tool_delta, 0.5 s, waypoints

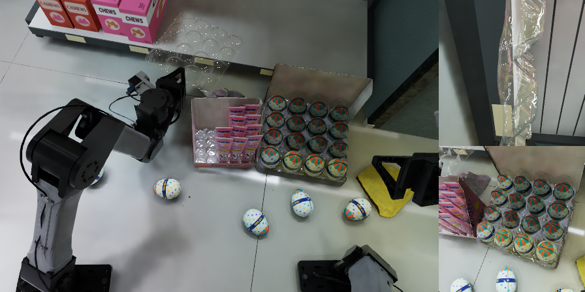R 323 490 185, -32 67 67, 94 28 17, 92. L -80 707 511, 29 11 95, 4 -99 10, 19. Camera 785, 3 92 39, 100 -3 0

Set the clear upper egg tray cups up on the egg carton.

R500500500500499499500 L496548485497499499483
